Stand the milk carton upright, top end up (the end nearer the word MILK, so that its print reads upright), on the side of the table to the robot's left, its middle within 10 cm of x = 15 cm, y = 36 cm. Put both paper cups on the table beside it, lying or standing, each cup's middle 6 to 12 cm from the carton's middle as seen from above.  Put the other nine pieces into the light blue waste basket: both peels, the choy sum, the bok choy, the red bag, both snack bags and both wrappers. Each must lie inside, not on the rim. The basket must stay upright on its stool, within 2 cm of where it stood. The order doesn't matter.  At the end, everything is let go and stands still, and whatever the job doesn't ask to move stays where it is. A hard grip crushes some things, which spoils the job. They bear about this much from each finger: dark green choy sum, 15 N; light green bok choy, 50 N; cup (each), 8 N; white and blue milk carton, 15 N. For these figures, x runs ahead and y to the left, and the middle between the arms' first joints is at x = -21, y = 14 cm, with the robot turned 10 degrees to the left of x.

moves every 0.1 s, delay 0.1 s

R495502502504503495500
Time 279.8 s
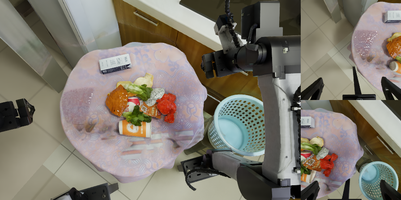C570 R550629322489588545596498527093 L409629284489589543597499525093

R491504503508507489500
R473508499512506484500
R462507496517505481500
R451510493519503479500
R446513493520502478500
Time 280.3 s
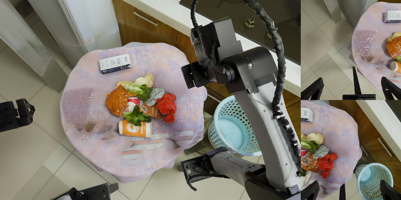C570 R536635318501587550592480533093 L409629284489589543597499525093

R443515493520501478500
R441518494520500477500
R441520493520499476500
R441519491520498476500
R441516490520496476500
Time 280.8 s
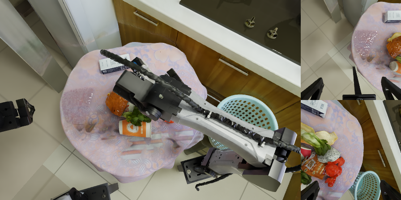C570 R504649309520573566571443541093 L409629284489589543597499525093

R439510491520495477500
R439514491520493478500
R440521491520492478500
R446532491518493481474
R448539491515493485474
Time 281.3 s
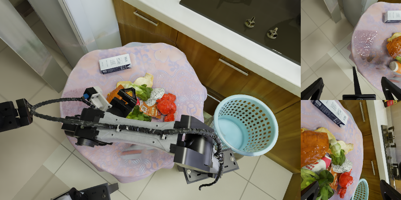C570 R478661304528555579549421538088 L409629284489589543597499525093

R458539493513494488466
R466536494511495490480
R477526496509496492481
R483518498508496493491
R492505500506497495495
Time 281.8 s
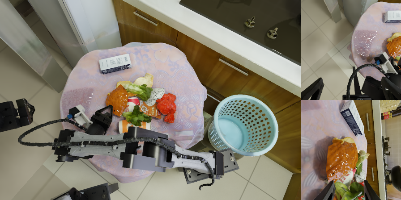C570 R462681301529544585536413533043 L409629284489589543597499525093

R497497501506498496500
R500493501505498496500
R500493501505499496500
R501494501504498496500
R501495501504498496500
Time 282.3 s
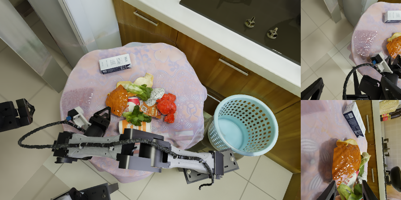C570 R460682301528542586535412531040 L409629284489589543597499525093

R501496500503499496500
R502498500502499497500
hold
hold
hold
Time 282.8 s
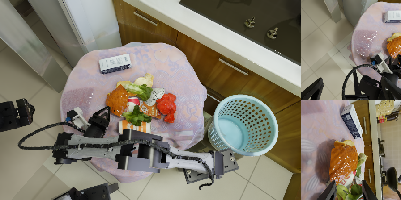C570 R460681301528538588532410529040 L409629284489589543597499525093

hold
hold
hold
hold
hold
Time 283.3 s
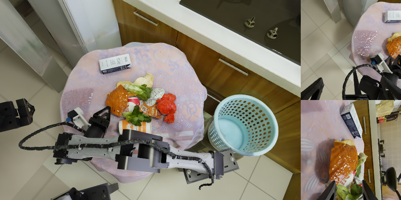C570 R460681301528538588531409529040 L409629284489589543597499525093

hold
R496508500498496496500
R493517501495491492500
R494525501494488488500
R495526502493487486500
R494514505495490492500
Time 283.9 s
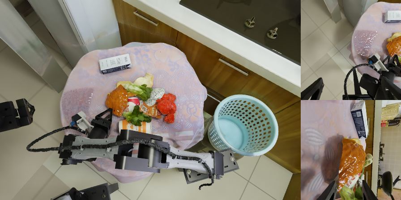C570 R462689301527538588517408535040 L409629284489589543597499525093

R494504509497493497500
R495495514499496501500
R497491519500498503500
R500490522500500503500
R502489521501501503500
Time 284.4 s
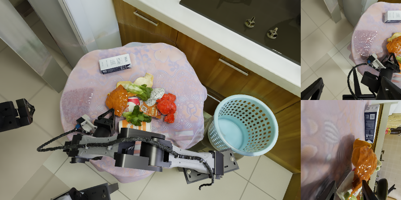C570 R463694303524540588506409540040 L409629284489589543597499525093

R500489515501500503478
R497489508501499503478
R498483506504500502469
R502481505507501501480
R503484501508502499489
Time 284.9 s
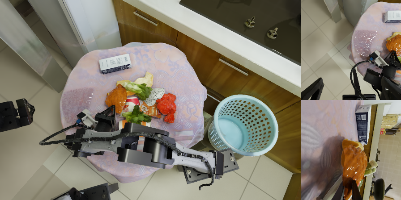C570 R464690307524534591504406534010 L409629284489589543597499525093

R503490497508503500493
R501489493505502499495
R500491489501501497500
R500481488497500497500
R499472490494501498500
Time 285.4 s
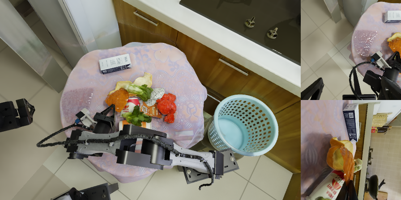C570 R464684306525527593503404527004 L409629284489589543597499525093

R501460492490501500497
R501446492487502502497
R499442494489501506497
R496445495491501509497
R500466496494500505497
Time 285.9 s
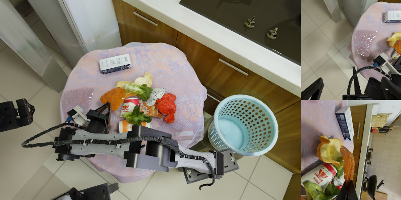C570 R463669304525535590506406534004 L409629284489589543597499525093

R501484497495500501497
R503494498496500499497
R501496498496500500497
R501495498497501501497
R500495498497501502497
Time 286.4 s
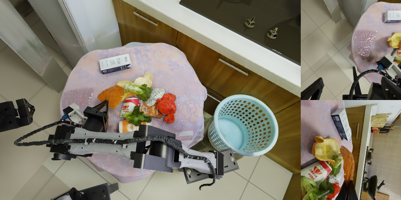C570 R463664303524538589507407537004 L409629284489589543597499525093

R500494499498501502497
R500496500
R500497500
R500497500
R500497501
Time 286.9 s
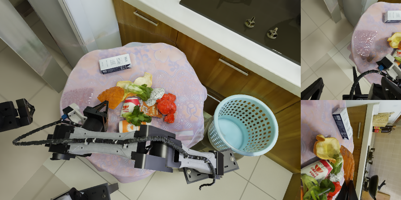C570 R463664303525540588508408539004 L409629284489589543597499525093

R500498501
hold
hold
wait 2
R512500497496503504497
R524500495493506507497
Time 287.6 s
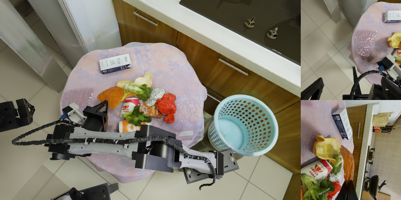C570 R463663303524540588509408539004 L409629284489589543597499525093

R545497492489510510497
R557495491486514512497
R568496491484516512497
R572497490483518512497
R575501488482518512497
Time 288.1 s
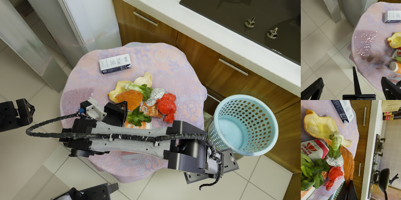C570 R483657300529555578524416549004 L409629284489589543597499525093

R574503488482518513497
R574507487481517514497
R571509487480516515497
R569513486479514516497
R566515486478512517497
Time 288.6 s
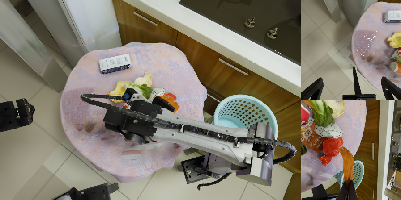C570 R516653296532575558552435556004 L409629284489589543597499525093

R563519486478509518497
R559520487477505519497
R556520488478502520497
R553520491479499521497
R553519495482500521497
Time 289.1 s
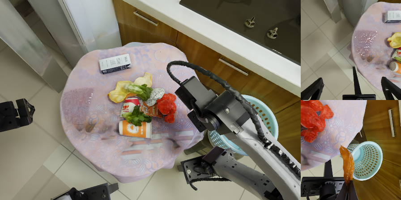C570 R549655291520593532580465549004 L409629284489589543597499525093

R555518500485500522497
R557523503486504524497
R560528505486508525497
R560537507486511526497
R561542509488513526497
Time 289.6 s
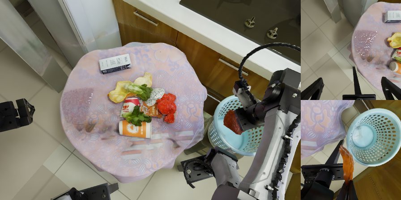C570 R579662285500600506597498523004 L409629284489589543597499525093

R560555514496508515497
R559563517504503504497
R546572517508499497497
R535581515508499497497
R523588513506499498497
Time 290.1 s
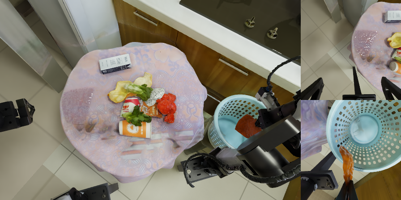C570 R600684286485599498599515509004 L409629284489589543597499525093

R517589513506499498497
R512589513506498497497
R510589511506499497497
R507588509506499498497
R504588507505500499497
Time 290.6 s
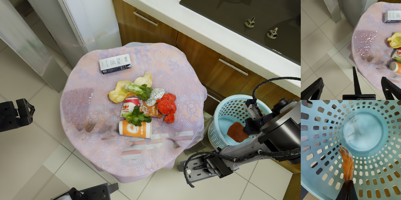C570 R603716287485599498598515510004 L409629284489589543597499525093

R500581505504500500497
R496574502503500501497
R494560500503500502497
R492549499502500503497
R492537499502500503497
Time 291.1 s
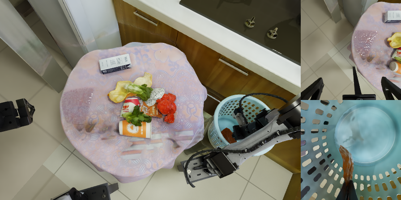C570 R602744286483598497598517509004 L409629284489589543597499525093

R490531498501500504497
R488522497501500504497
R486516496500500505497
R487511496500500505530
R486509495500500505530
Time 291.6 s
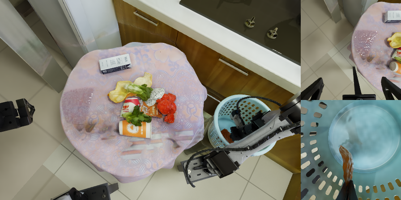C570 R603751286484599498598516510007 L409629284489589543597499525093

R485509494500500505522
R483510493500500506500
R484508494500500506500
R488505495500500504500
R494501498
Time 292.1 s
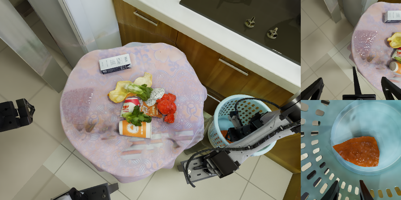C570 R599753285480598497597520509032 L409629284489589543597499525093

R498500500
hold
hold
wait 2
R497487496499497501500
R493474493497494502500
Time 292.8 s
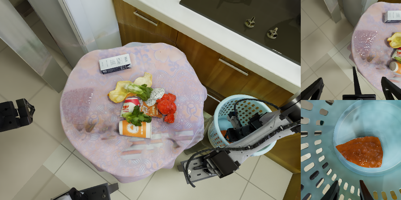C570 R599753285479598498597521510032 L409629284489589543597499525093

R491451491497490502500
R493434492497487501500
R494422491498485500500
R491418489497483500500
R487417486496483501500
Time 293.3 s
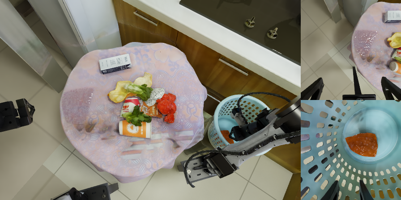C570 R599733285482598498596518521032 L409629284489589543597499525093

R484417485495482501500
R485417485495483501500
R488416488495483499500
R484416490496484498500
R478418490496484497500
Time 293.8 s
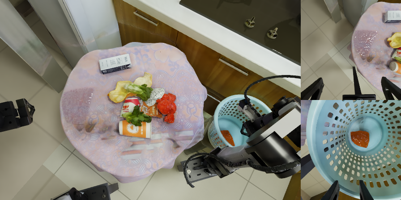C570 R599701285489599498591511539032 L409629284489589543597499525093

R464424490496482497500
R455429491497481496500
R443442494497481497512
R437453496497482497512
R432469500498485498515
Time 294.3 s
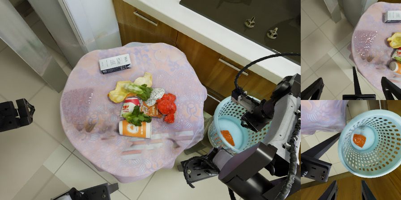C570 R585674288497600500577503564041 L409629284489589543597499525093

R430479503499488497508
R428487504500490497512
R427492506502491498507
R427494507503491498511
R427494510503491499508
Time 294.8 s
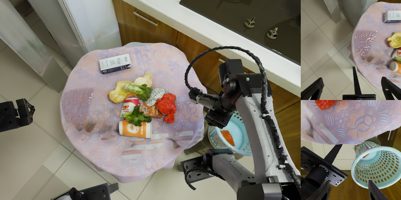C570 R553669290498600497551504586060 L409629284489589543597499525093

R425495513504490500512
R423495515504489501507
R422495513504487502511
R421495512504485502508
R421496512504485503511
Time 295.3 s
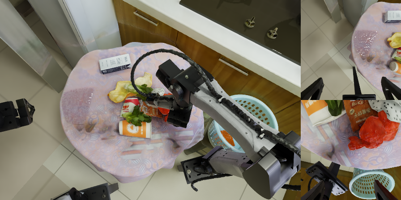C570 R523670292502600494526505596078 L409629284489589543597499525093

R421495512503485503507
R430495511503487503508
R439495508502488503505
R457495505502492503505
R469494504502495502500
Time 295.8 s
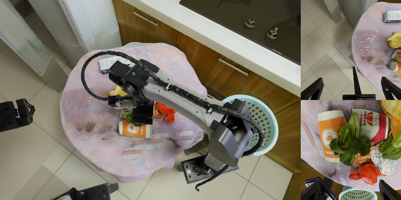C570 R494671296502600495505505600091 L409629284489589543597499525093

R484494502502497502500
R491494500
R496494499
R496494499
R496494499
R496494500
R496494500
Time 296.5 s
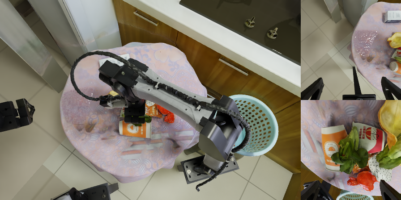C570 R489670297501600496502504600092 L409629284489589543597499525093

R498495501
R500497501
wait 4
R496509503502500502500
R491519505503500504500
R493532504503500503500
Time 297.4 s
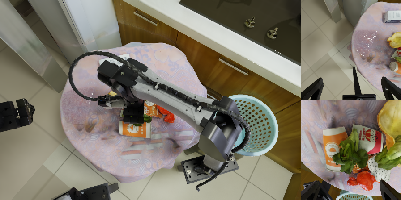C570 R488670297500600497501503600092 L409629284489589543597499525093

R496540501
R498536500501500501500
R498531500
R498524501501501501500
R502524498500501499500
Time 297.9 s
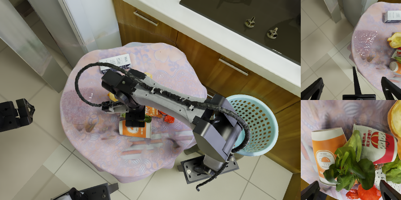C570 R488682296500600497501503600092 L409629284489589543597499525093

R502517498
R502514498
R501511499499501499495
R502510499499501498495
R502510499499501498495
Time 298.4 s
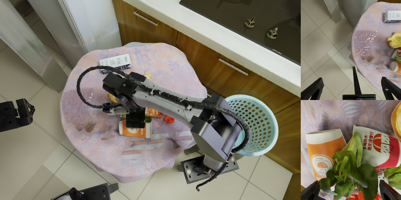C570 R488684296499600498500502600090 L409629284489589543597499525093

R503510499
R503510498499501498495
R502507499499501498495
R500503500
hold
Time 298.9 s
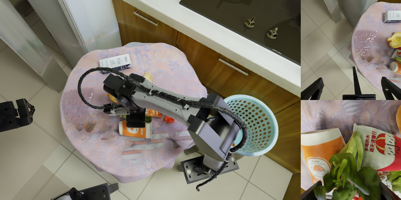C570 R489687296501600497501503600082 L409629284489589543597499525093

hold
hold
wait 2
R500498500500500501495
R500499500500500501495
R500499500500500501495
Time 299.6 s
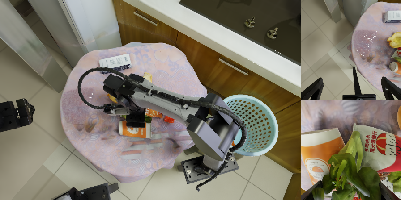C570 R489687296501600497501503600080 L409629284489589543597499525093

R499498500
R500499500500500501495
hold
R500499500500500501509
R500498500
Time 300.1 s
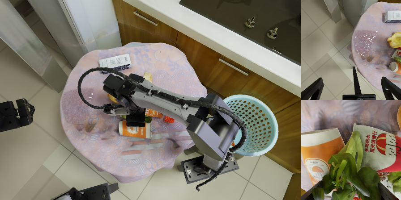C570 R489687296501600497501503600078 L409629284489589543597499525093

R500499500
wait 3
R503492497499500499500
R506485495498500497500
R508474494498500496500
R508463495498500497500
R505453497
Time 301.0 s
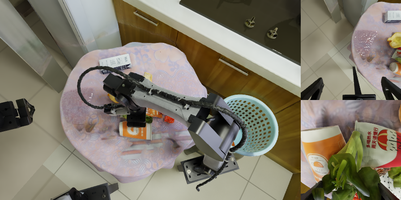C570 R490684295503600495502505600078 L409629284489589543597499525093

R505448497
R501454499500500500500
R498462501501500501500
R501477499
R502487498
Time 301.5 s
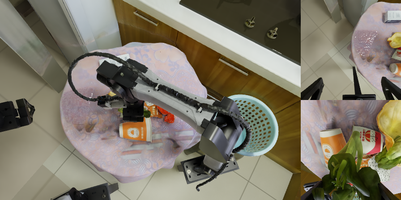C570 R488668297499600498501502600079 L409629284489589543597499525093

R504495498
R502496498
R501496499
R501496499
R500496500
